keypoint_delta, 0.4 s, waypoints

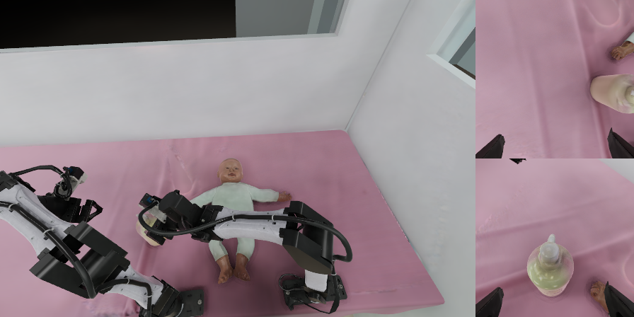R -275 632 283, -81 51 28, 33 0 95, 92. L -483 579 295, 10 89 44, 98 -2 -18, 92. Camera 828, -1 76 64, 100 2 0

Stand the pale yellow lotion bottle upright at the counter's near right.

R436544514501503498499503499
